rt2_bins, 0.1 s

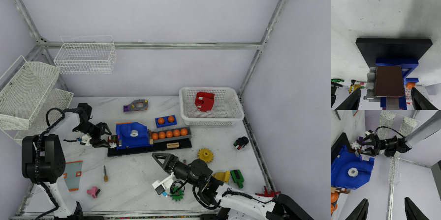R 205 -19 216, 50 86 -1, -22 15 96, 52. L 364 229 89, 4 -52 -85, 99 11 -2, 71. Camera -120 -41 891, 65 -2 -76, -2 -100 1

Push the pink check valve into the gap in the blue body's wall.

0 128 128 128 128 128 128 112 128 129 130 128 129 129 61
